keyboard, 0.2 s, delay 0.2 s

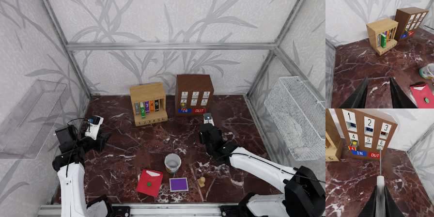R 232 720 473, 15 48 87, 97 -25 -3, 16. L -261 659 405, 37 50 78, 91 -1 -42, 44. Camera 889, 0 77 64, 100 0 0

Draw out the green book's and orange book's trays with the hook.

R> d6 r3 w9 j2 x16
